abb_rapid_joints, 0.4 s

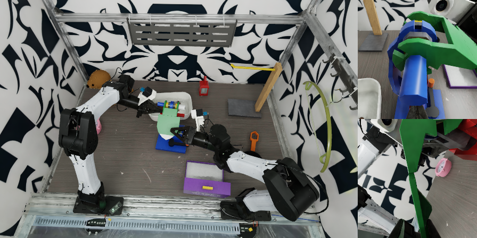R joints 37 76 27 46 -34 63, 247 -4 231, 34 94 -4, 39 -18 -90, 24. L joints -12 112 91 -54 71 75, 359 66 217, -11 -94 -32, -99 12 -1, 0. Camera -169 -36 925, 56 2 -82, 4 -100 0
T_ROB_R: MoveAbsJ [36.7,75.6,27.3,45.8,-33.5,63.3], vmax, fine, tool0;
T_ROB_R: g_MoveTo 24.0;
T_ROB_L: MoveAbsJ [-11.8,112.2,90.6,-54.4,70.6,75.1], vmax, fine, tool0;
T_ROB_L: g_MoveTo 0.0;

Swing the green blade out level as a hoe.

T_ROB_R: MoveAbsJ [36.8,68.6,34.2,35.7,-32.9,90.6], vmax, fine, tool0;
